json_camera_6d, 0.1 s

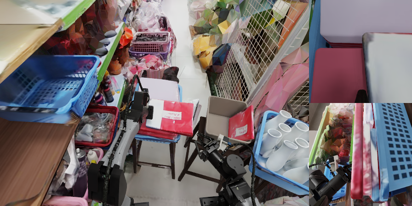R 204 170 723, -53 -63 57, 5 65 76, 73. L -45 37 829, 13 -7 99, 99 10 -12, 0. Camera 1603, -3 -65 -76
{"right": {"position": [0.204, 0.170, 0.723], "rotation": [0.849, -0.426, 0.313, 0.046, 0.650, 0.759], "gripper": 0.073}, "left": {"position": [-0.045, 0.037, 0.829], "rotation": [0.086, -0.993, -0.086, 0.988, 0.097, -0.123], "gripper": 0.000}}

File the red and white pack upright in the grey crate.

{"right": {"position": [0.208, 0.164, 0.720], "rotation": [0.863, -0.405, 0.302, 0.033, 0.642, 0.766], "gripper": 0.074}, "left": {"position": [-0.045, 0.037, 0.829], "rotation": [0.087, -0.993, -0.086, 0.988, 0.097, -0.124], "gripper": 0.000}}
